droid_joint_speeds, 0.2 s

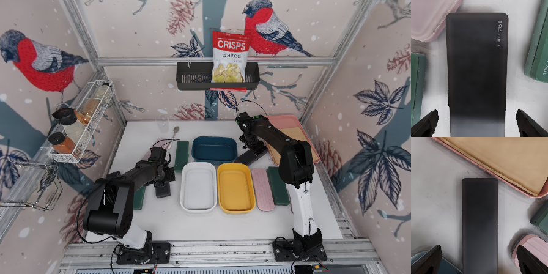R joints 21 131 115 -69 22 76, 460 -194 90, 21 -31 -93, -83 -56 0, 91. L joints -8 89 46 -28 -7 -17, 312 280 45, 33 6 -94, 18 -98 0, 91. Camera -128 74 882, 64 -1 -77, -2 -100 1

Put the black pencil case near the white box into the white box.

[0.00, 0.00, 0.00, 0.00, 0.00, 0.00, 0.00, 0.01, 0.18, -0.09, 0.29, 0.01, 0.02, 0.00]
